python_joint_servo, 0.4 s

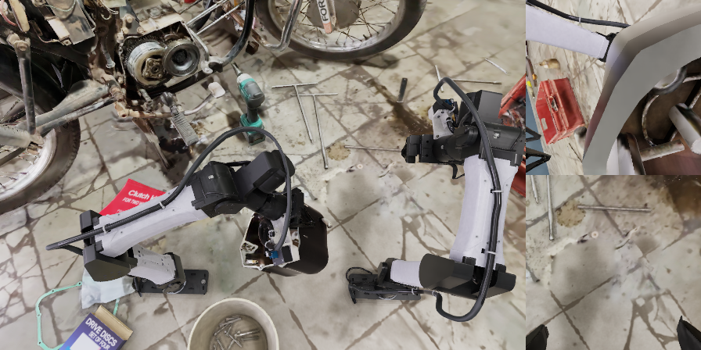R joints -13 76 99 -84 -6 -10, 274 -353 318, 49 0 -87, -1 -100 -1, 92. L joints -68 80 89 -55 25 103, 76 -55 326, -13 -76 -64, -5 65 -76, 5. Camera -160 38 960, 49 2 -87, 3 -100 0
right.servo_j([-0.226, 1.335, 1.727, -1.471, -0.101, -0.182])
right.gripper.move(0.092)
left.servo_j([-1.180, 1.390, 1.556, -0.953, 0.428, 1.792])
left.gripper.move(0.005)

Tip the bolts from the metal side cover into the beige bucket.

left.servo_j([-1.273, 1.571, 1.744, -1.176, 0.426, 1.856])
left.gripper.move(0.000)
